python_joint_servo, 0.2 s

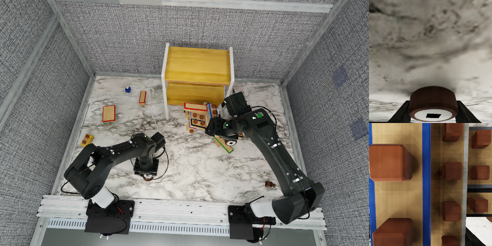R joints 26 84 87 -69 -17 30, 275 -117 241, 21 42 -88, 3 -91 -42, 63. L joints -37 95 50 -58 9 -34, 149 160 19, -27 1 -96, -2 -100 0, 51. Camera -91 0 981, 48 0 -88, 4 -100 2
right.servo_j([0.447, 1.466, 1.513, -1.211, -0.297, 0.524])
right.gripper.move(0.063)
left.servo_j([-0.637, 1.667, 0.874, -1.007, 0.155, -0.600])
left.gripper.move(0.051)

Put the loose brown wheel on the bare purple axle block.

right.gripper.move(0.022)
left.servo_j([-0.639, 1.639, 0.903, -1.056, 0.151, -0.602])
left.gripper.move(0.010)
